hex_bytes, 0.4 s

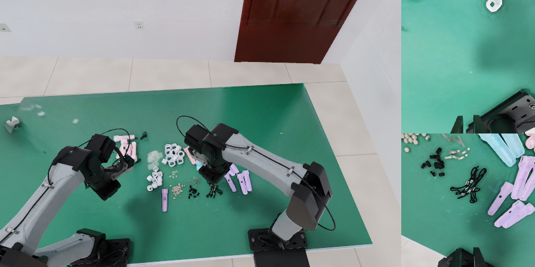R 53 740 281, 4 100 -3, 67 0 74, 13. L -302 754 236, 0 100 -1, 75 -1 -66, 12. Camera 900, 0 85 52, 100 0 0

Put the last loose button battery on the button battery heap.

7F98027F8802809801D86800800800800800800DF8
